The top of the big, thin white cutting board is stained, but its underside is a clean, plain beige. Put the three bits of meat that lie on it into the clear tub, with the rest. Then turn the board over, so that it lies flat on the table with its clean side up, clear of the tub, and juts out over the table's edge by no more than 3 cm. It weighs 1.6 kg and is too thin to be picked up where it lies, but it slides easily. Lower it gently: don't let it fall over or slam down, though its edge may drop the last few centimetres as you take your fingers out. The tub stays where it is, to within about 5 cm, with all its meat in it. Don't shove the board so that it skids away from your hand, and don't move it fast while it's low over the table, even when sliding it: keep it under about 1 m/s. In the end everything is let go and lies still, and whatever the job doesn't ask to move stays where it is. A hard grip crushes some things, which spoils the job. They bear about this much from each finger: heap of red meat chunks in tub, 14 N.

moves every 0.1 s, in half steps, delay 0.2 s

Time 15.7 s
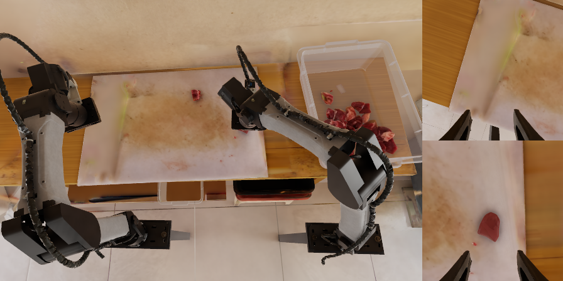C570 R513701336502595530600500495053 L398671330485593534594502535049

R516502501502504494500 L505488512510506499500
R512502501 L502490508508504498500
R508500500 L502492502
R504496502 L500494498
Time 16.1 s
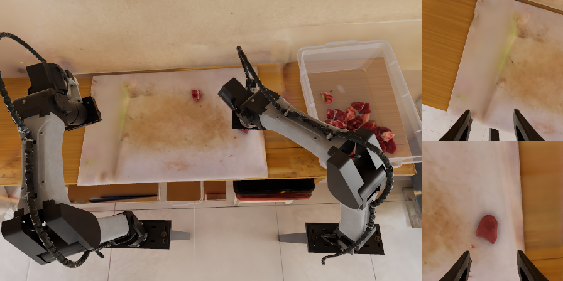C570 R514701337505595531600497494053 L399670332487592538595500532049

R502496500 L502494496
L500494498
L500496498
hold
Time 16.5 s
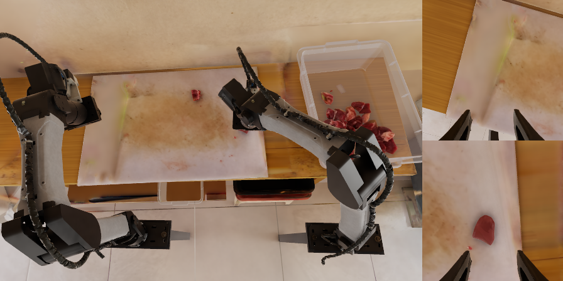C570 R514701337505595532600497493053 L399669332488591539595499532049

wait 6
R492508504500502500500
R485518509500504500500
R481540515500508502500
R475560521500512500500
R477572517500510500500
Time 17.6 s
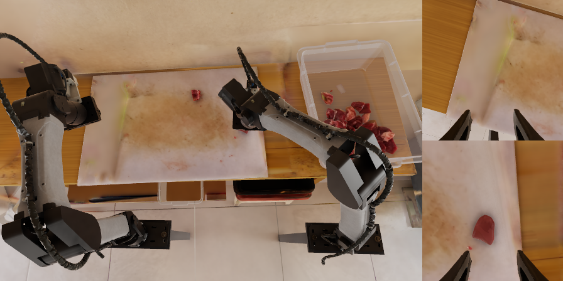C570 R514702337506595531600497492053 L399669332488591539595499532049

R479570515504508502500
R481550513506506504500
R487540509506504502500
R489532509
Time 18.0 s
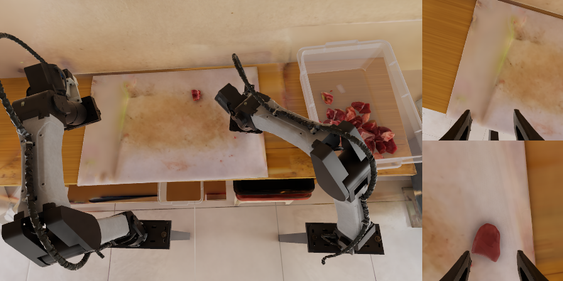C570 R513711338507595530599496488053 L399669332488591539595499532049

R492528506
R494524502
R496522500
R496522500
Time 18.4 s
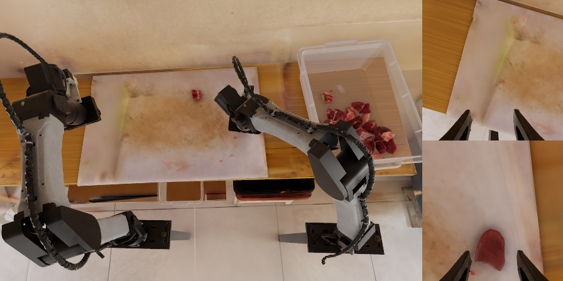C570 R512712339506595531599498487053 L399669332488591539595499532049

R496522500
R498520498
R500514498
R500504500
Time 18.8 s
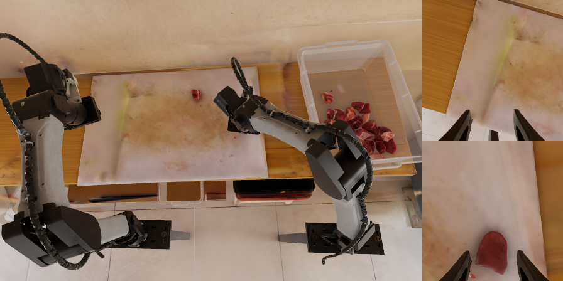C570 R511715339507595531599497487053 L399669332488591539595499532049

hold
hold
hold
hold
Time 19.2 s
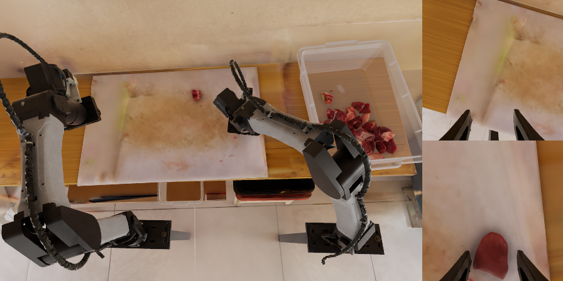C570 R512715339507595532599497486053 L399669332488591539595499532049

R500498502500500500495
R500498502500500500495
R500498502500500500495
R500498502500500500495
R498498502500500500495
R498498502500500500495
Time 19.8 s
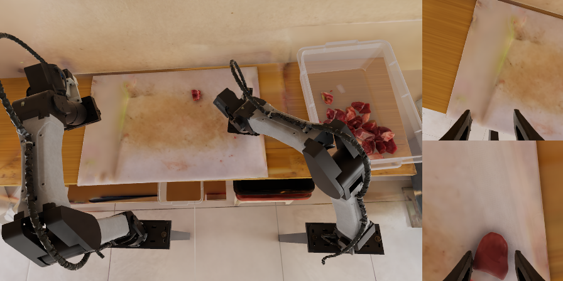C570 R512716339508595531599497486046 L399669332488591539595499532049

R500498502500500500495
R500498500500500500495
R500498500500500500495
R500498498500500500495
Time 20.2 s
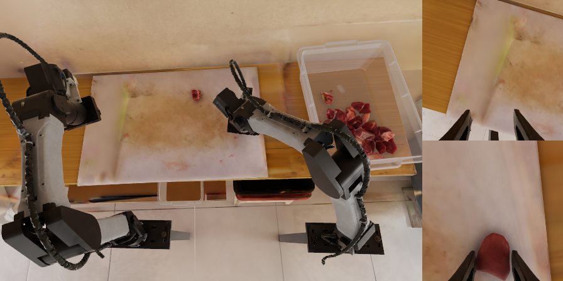C570 R511715339507595532599497486039 L399669332488591539595499532049

R502498498500500500495
R502498498500500500495
R500498498500500500495
R502498498500500500495
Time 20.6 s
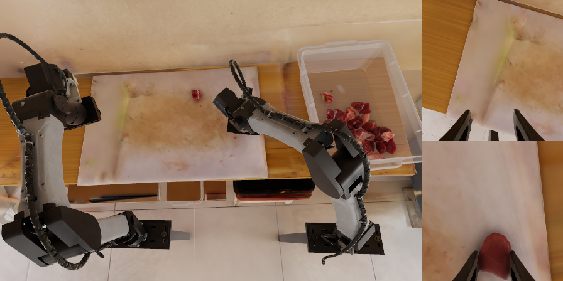C570 R511715339507595532599497486034 L399669332488591539595499532049

R502498498500500500495
R500498500500500500495
R502482500500500500508
R502466500
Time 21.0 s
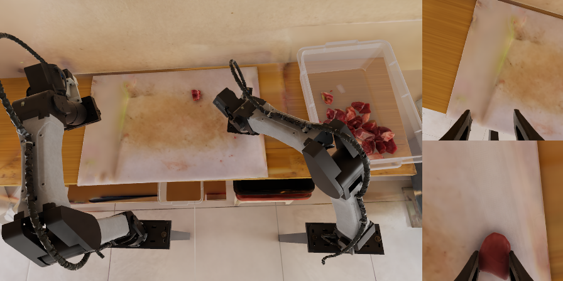C570 R511715339507595532599497486033 L399669332488591539595499532049

R520426505
R533390514
R569358526502498504500
R602340538504496504500
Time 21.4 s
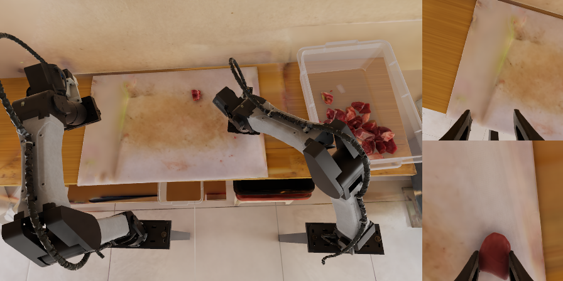C570 R513712339509595530599494486033 L399669332488591539595499532049

R630348540502494504500
R638368534500490502500
R642400530496484502500
R644420531496482502500
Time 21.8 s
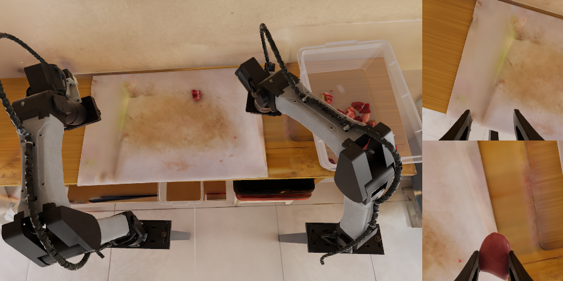C570 R532689348509594533598497482033 L399669332488591539595499532049

R650446535496480502500
R650458539500480504500
R648468545502478506500
R645470549504478506500
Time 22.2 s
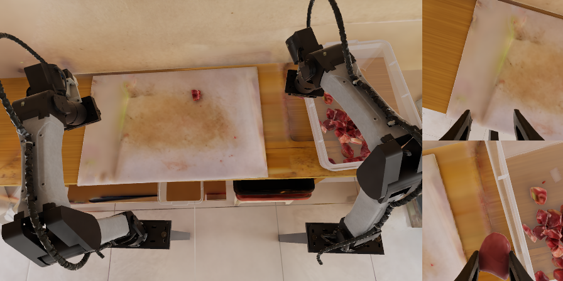C570 R559683355510595529598495482033 L399669332488591539595499532049

R643472555506476506500
R643488559504476504500
R633534554500476506500
R623566547498476506500
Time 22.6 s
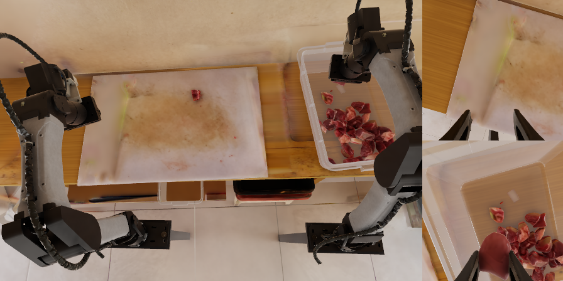C570 R587677363510594532598496483033 L399669332488591539595499532049

R578614535500476506500
R538640534506478506500
R504646530510480505500
R490638535514484505500
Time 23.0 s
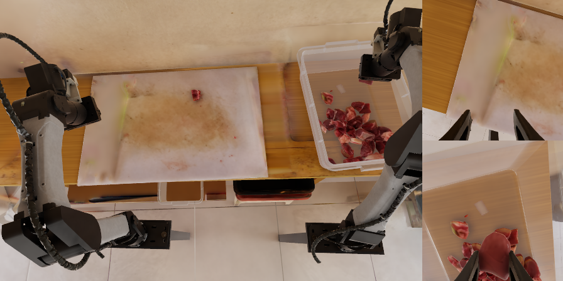C570 R606693365508596526599496487033 L399669332488591539595499532049

R494598542518488503500
R494562542518490503500
R494524540518492503500
R492508532516492505500
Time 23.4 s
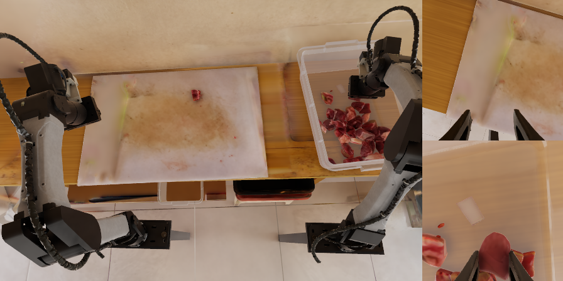C570 R606713365506597525599496490033 L399669332488591539595499532049

R491506521512492505500
R489508513508492506500
R487508511506492506500
R489506509506494506500
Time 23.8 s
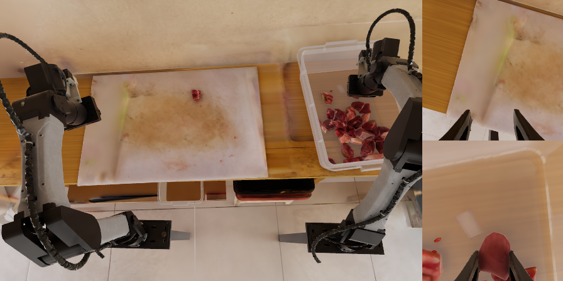C570 R606713367507595529599495491033 L399669332488591539595499532049

R490506507504494506500
R494506504
R496504504
R500504502
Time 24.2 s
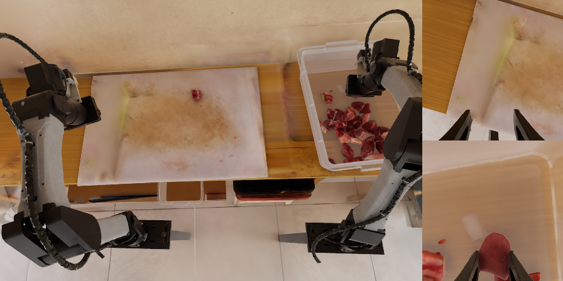C570 R605713369504595531600498493033 L399669332488591539595499532049

hold
hold
hold
hold
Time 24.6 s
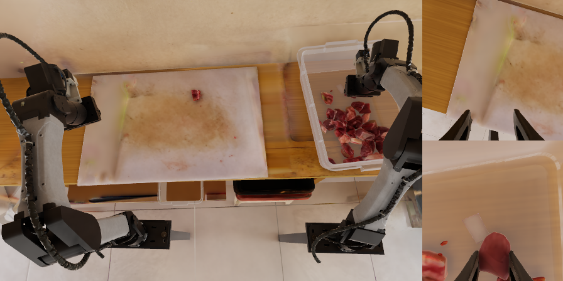C570 R604714369503595531600499494033 L399669332488591539595499532049

hold
R502480500500502498518
R500460500500500498518
R502414500500502498511
R504370500
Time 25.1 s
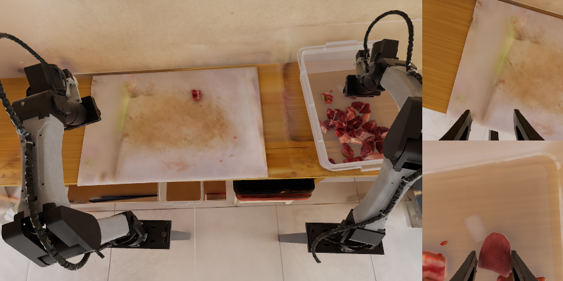C570 R604714369503595531600499494050 L399669332488591539595499532049

R488330495506498498500
R471306486510494501500
R413334473512492501500
R363366472516488501500
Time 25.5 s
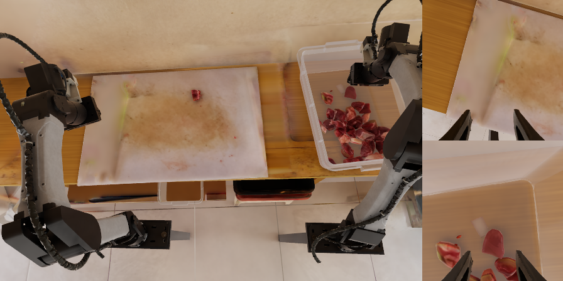C570 R605696372503594534600499495050 L399669332488591539595499532049

R321422469514488503500
R315460473514492503500
R329480480516500503500
R340478493524504501500
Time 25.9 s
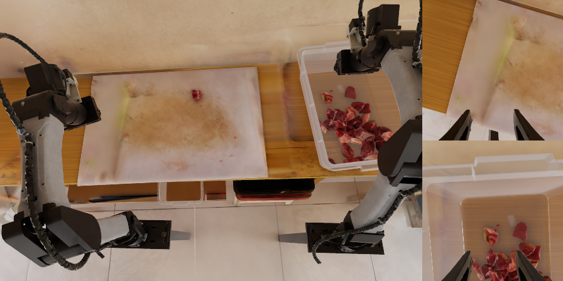C570 R577682369496592540600500508050 L399669332488591539595499532049

R344466503530506502500
R341458507534506504500
R341462509536506504500
R343474507534508504500
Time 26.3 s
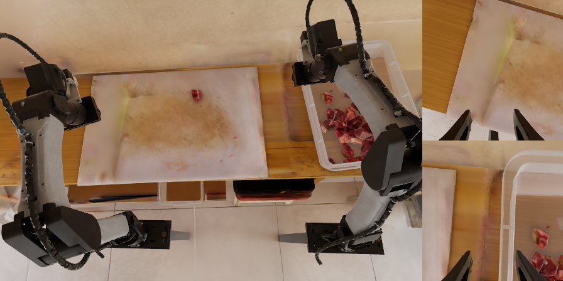C570 R548685366493589544599500515050 L399669332488591539595499532049

R345496507532508504500
R345516509528508504500
R343528513526506504500
R341520517530506506500
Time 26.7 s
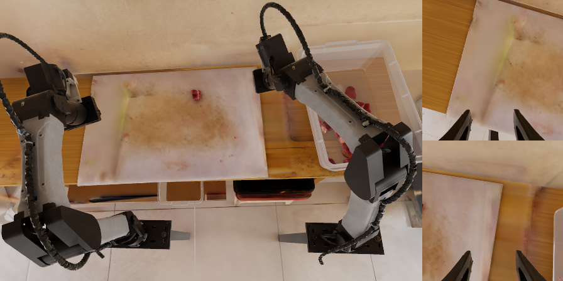C570 R519685363490583554598498521050 L399669332488591539595499532049

R337506518532506508500
R337500518531506510500
R346506521525510510500
R363518520518514507500
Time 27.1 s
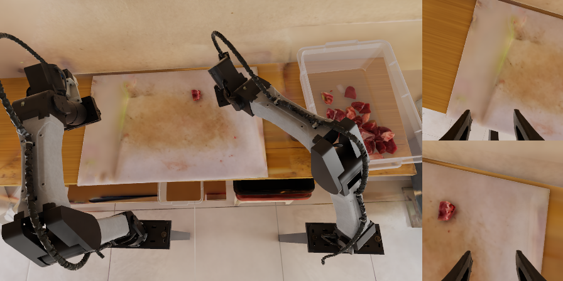C570 R491694362486578561596497526050 L399669332488591539595499532049

R410528523512516503500
R457538519506516498500
R499528512502514496500
R513506513504514498500
